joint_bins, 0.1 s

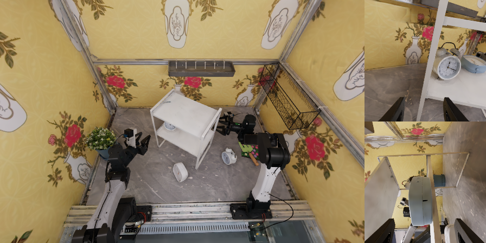R joints -4 117 60 56 -79 92, 439 -166 180, 24 97 -1, -4 0 -100, 72. L joints 3 49 23 21 30 -5, 315 240 242, 89 -45 -7, -44 -89 14, 50. Camera -130 61 894, 64 -2 -77, -2 -100 1

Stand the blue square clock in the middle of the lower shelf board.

131 128 128 127 133 128 199 128 128 128 128 128 128 139
